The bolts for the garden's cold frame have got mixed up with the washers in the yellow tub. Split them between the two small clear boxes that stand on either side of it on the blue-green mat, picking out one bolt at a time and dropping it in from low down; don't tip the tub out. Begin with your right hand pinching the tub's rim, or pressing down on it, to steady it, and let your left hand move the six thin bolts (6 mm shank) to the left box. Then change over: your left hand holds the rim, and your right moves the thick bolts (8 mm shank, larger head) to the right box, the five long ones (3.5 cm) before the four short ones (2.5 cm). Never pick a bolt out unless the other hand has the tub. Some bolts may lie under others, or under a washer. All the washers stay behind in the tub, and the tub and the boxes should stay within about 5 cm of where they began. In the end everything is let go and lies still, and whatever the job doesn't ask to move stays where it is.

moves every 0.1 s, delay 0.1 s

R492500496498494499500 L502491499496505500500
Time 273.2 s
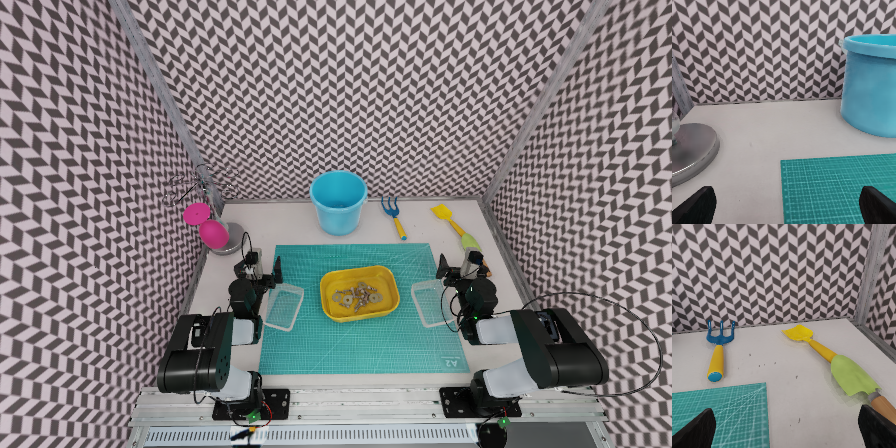C551 R592689369509511599600503491094 L439689368508513599600500492093

R484500491496488499500 L504481499492509501500
R477500487495483498500 L511476498489515502500
R473501485495481498500 L520480497485520503500
R473506485493480497500 L528503493478523504500
R473509484491479496500 L531517489474524504500
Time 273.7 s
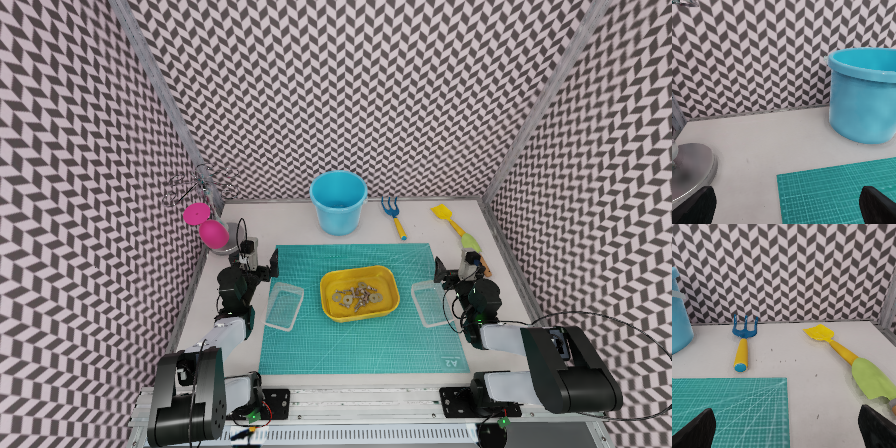C551 R586687366494514599600502506094 L441678369518518597598502481093

R472509483491479496500 L532519486475524505460
R471509482492478496500 L531514484477524505460
R471509483492478495490 L531508484480524507460
R471508483492478495490 L531506484482525507464
R472504484493479495487 L533507484482525508473
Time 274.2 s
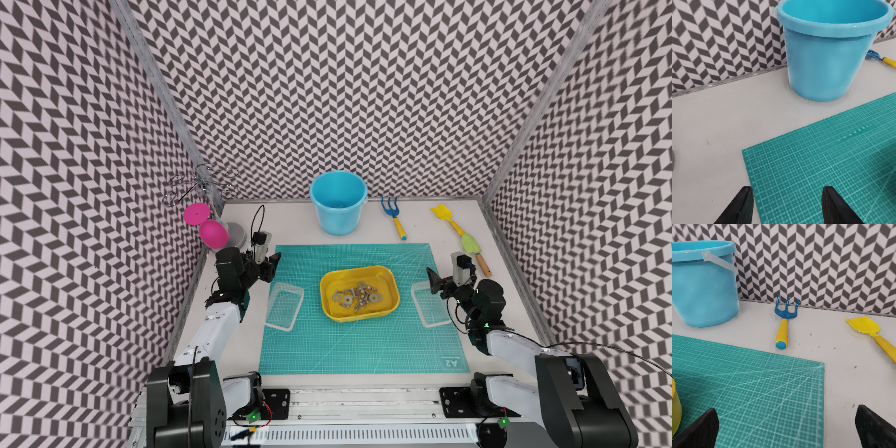C551 R576689359471523593595499530087 L449680367538543582590501457036

R472500485495479495492 L534511483481525509491
R471498485496478495488 L533511481482525509500
R471499484496478495492 L531509481483525510500
R471498484496478494489 L530508480483525511500
R469498483497477494492 L530507480484525511500
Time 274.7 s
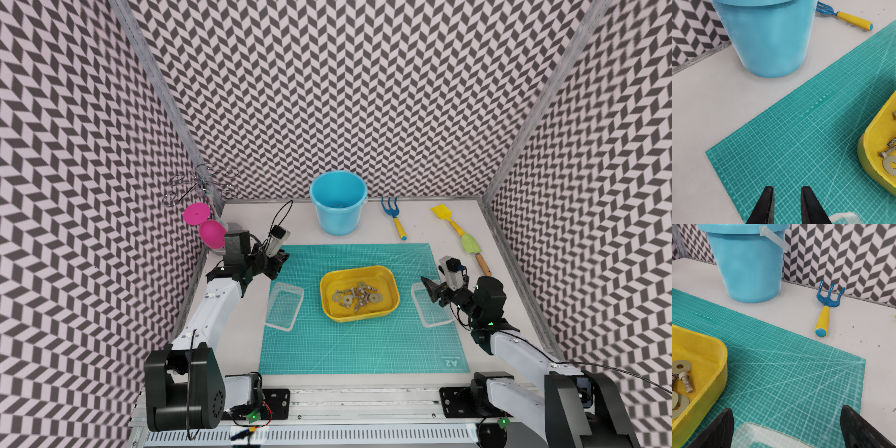C551 R568690354452532582585497552069 L459681365550563559576501435018

R469497483497477494488 L529506479485524512500
R469498482497477494492 L527507479485523513500
R470497481498477494489 L525507480486523514500
R470497481498477494492 L523507480487522515500
R471498481498477494488 L521507480488522516500
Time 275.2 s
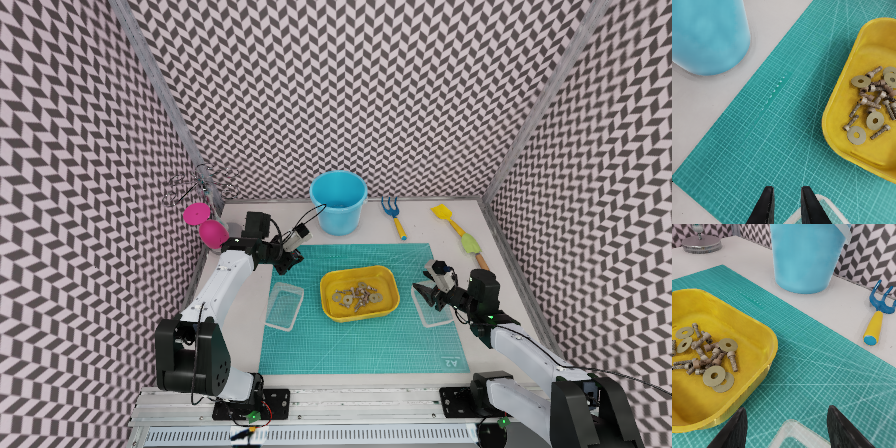C551 R557690348435539566569493572051 L471681362553578534554500416018

R471499481498478494492 L520506479488521517500
R471500480498478494489 L519505480489521518500
R472501479498478494492 L518505480490521518500
R473500480498478494491 L517506480491521519500
R473499480499478494495 L516506480491521519500
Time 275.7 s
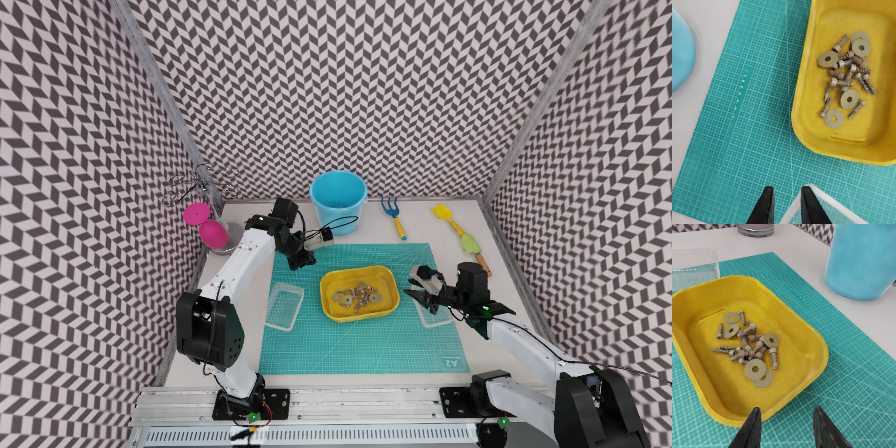C551 R547690342425546547548489587034 L481681359543589514529501404018

R473499479499478494500 L515507480492521520500
R473499479499478494500 L514508481493521520500
R474500479499478494500 L513510481494521520500
R474500479499478494500 L511512482494521521500
R475501478500478495500 L509516483496520521500
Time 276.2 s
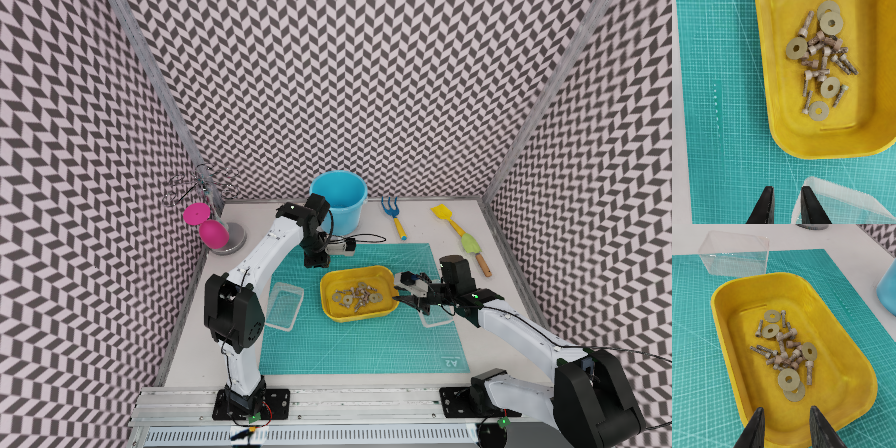C551 R537690336420553527523486596031 L490683357524597502503501400018

R475502478500478495500 L506519484497520521500
R478506480500480495500 L501523486497517518500
R482507482500482496500 L499523490498514515500
R486507485500485497500 L497522493498510512500
R491504488500488498500 L497518493498507509500
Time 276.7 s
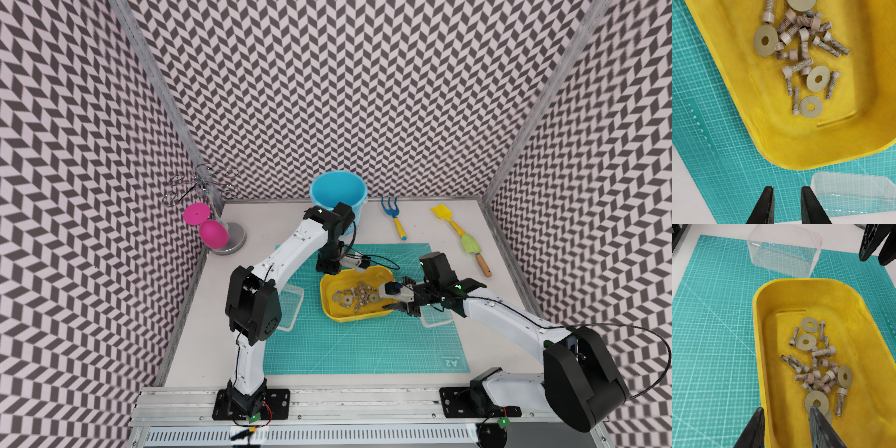C551 R529693330420559509499484599031 L494690354505600500482500402018

R493502492500491500500 L497518492497505506500
R496502494499493500500 L497518492496503504500
R496502494499494501500 L497517493496502504500
R496502494498495501500 L498516493496502503500
R495501494498495502500 L498516493496502503500
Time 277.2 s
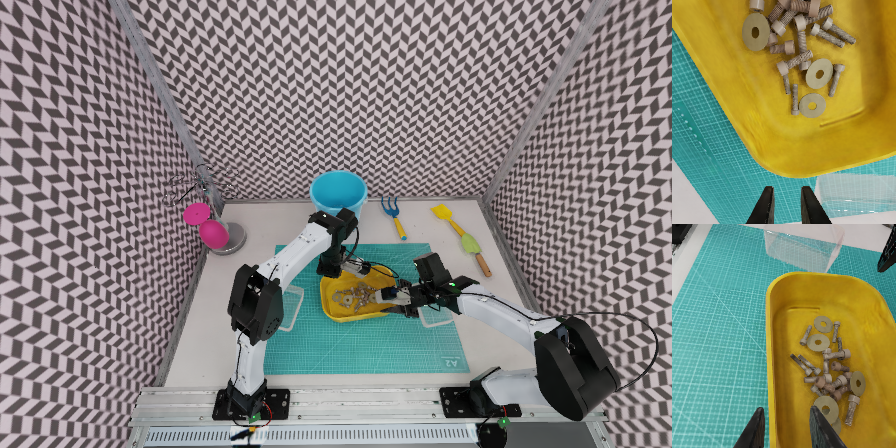C551 R528696328422562504491482598031 L494694354500600500478500402018

R495502494498495502500 L498517492496502503500
R495502494498495502500 L498515492496501503500
R495500495499496502500 L499512492496501502500
R495498495499496502500 L499509492496501502500
R496497495499497502500 L499508492496501502500
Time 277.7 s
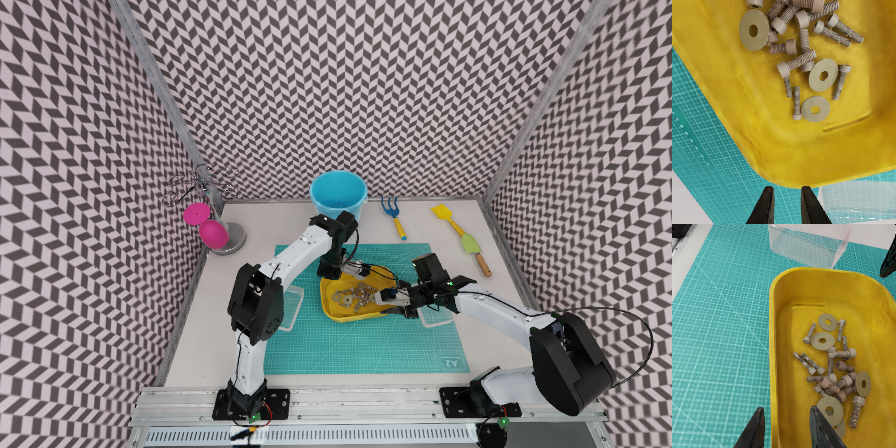C551 R528698328422562502489483598031 L494697354500600501477501403018

R496497495498497502500 L498507491496501503500
R496497495498497502500 L498507491495501503500
R496497495498497502500 L497507490495501503500
R496497495498497502500 L497507490495501503500
R496497495498497502500 L497507490495501503500
R496497495498497502500 L497507490495501503500
R496497496498498502500 L498507490495501503500
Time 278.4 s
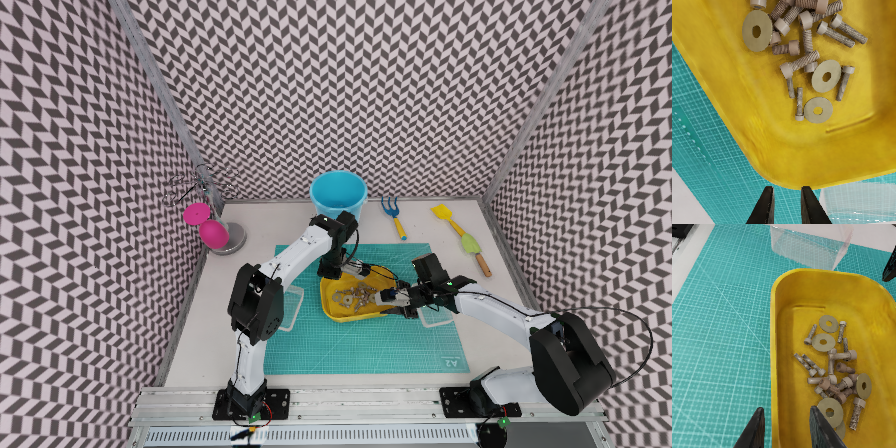C551 R528698328422562501488482598031 L494697355500600501477502403018

R498498497 L498507490495501503500
R499498499 L498506491496501502500
L497504492496501502500
L498502493497501502500
L498501494497501501500
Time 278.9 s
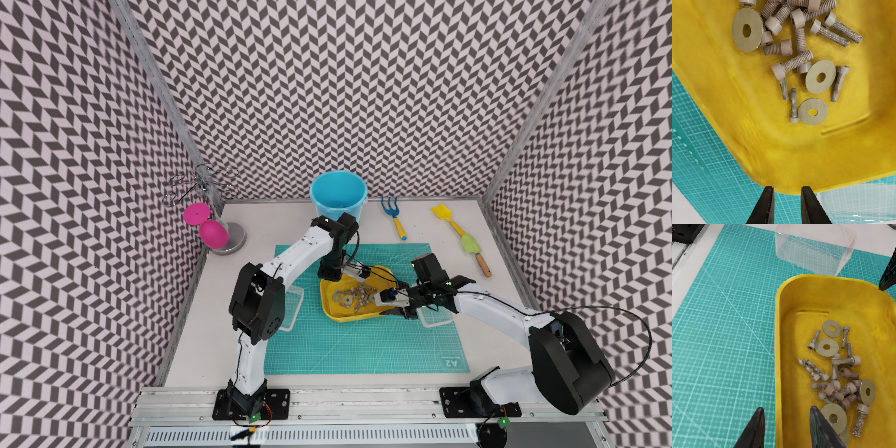C551 R527698327421561500487483598031 L494699354499600499477499403018

L498501495
L498501495
L499501495
L498501495
L498501495
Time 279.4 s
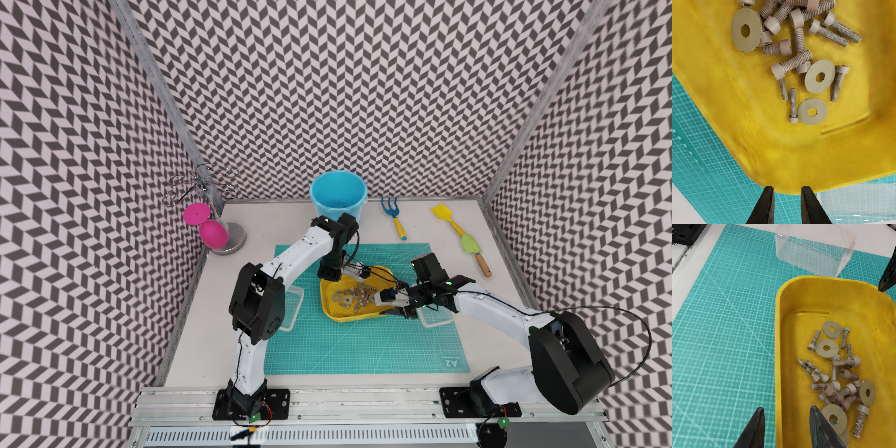C551 R527697327421561499486484598031 L494699353499600499477499403018

L498501495
L499501495
L499501495
L499501496
L499501496
L500501497
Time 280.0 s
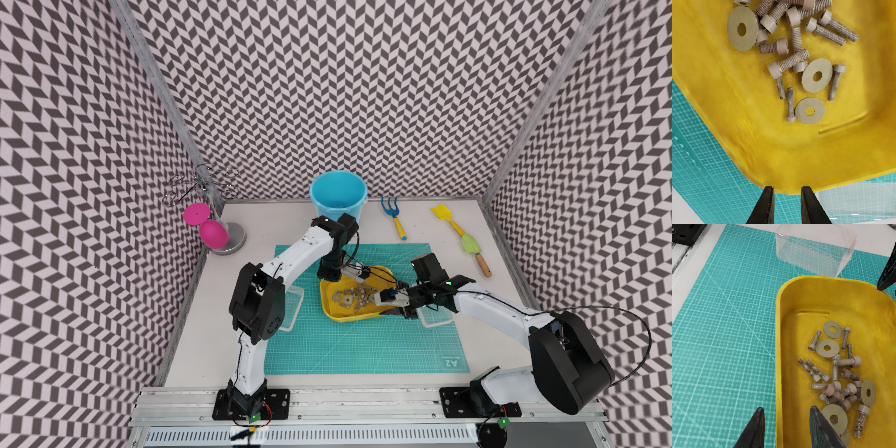C551 R527697327421561499486484598031 L494699353498600498476498403018

L500501497
L500501497
L500501497
L500501497
L500500497
L500499498
L501499498
L501499499
L502499499
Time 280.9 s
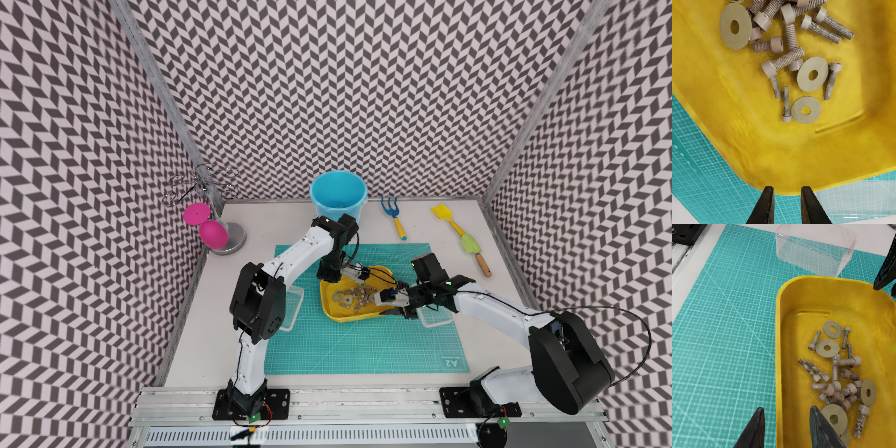C551 R527697327421561499486484598031 L493699352498600497476497403018

L501499499
L501499499
L502499499
L501499499
L501499499
R503506500 L506510498500499499500
R507511500 L510521496
R506512500 L511521496
R506514499 L510524499501498499500
R504516497 L507521504502496498500
R503516497 L505520504502496498500
R503515497 L505519504502496498500
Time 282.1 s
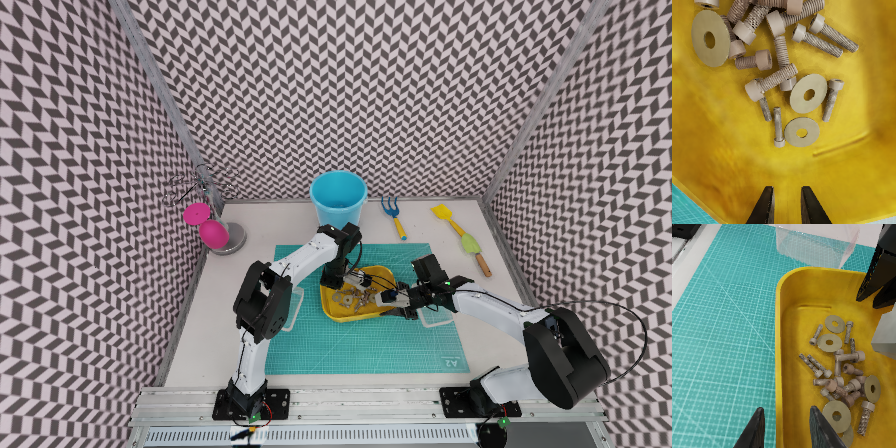C551 R528700327421561499486484598031 L495707350496600496476495403018

R502511498 L504513504502497498500
R502511498 L504511504502497498500
R502512498 L504510504502498498500
R503514497 L503511503
R503514497 L502512502
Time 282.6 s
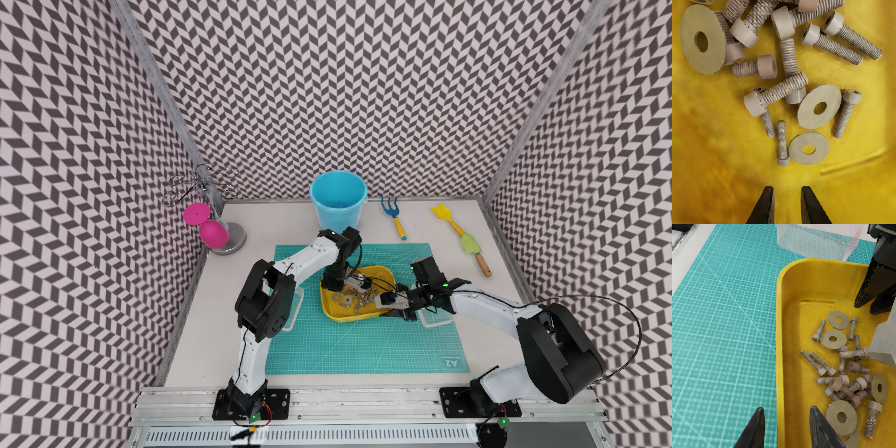C551 R528703327421561499486484598031 L496712351497600496477496403018

R503513497 L502511502
R503509497 L503508502
R503506497 L503505502
R503504497501500500495 L502503502
R503505497500500500495 L502503501
